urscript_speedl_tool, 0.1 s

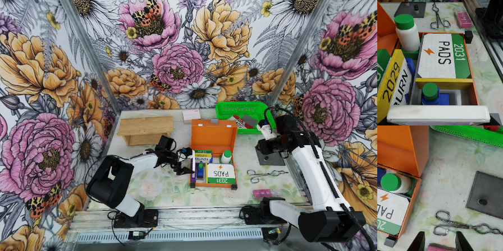R 348 646 414, -13 88 45, 96 0 28, 33. L 20 763 381, 88 46 -4, -3 -2 -100, 81. Camera 881, 0 76 65, 100 0 0

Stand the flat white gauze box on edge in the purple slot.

speedl(in_tool([0.000, 0.000, 0.000, 0.00, 0.00, 0.00]), a=5) # right
rq_move(164) # right
speedl(in_tool([-0.031, -0.001, 0.018, 0.00, 0.00, 0.00]), a=5) # left
rq_move(145) # left
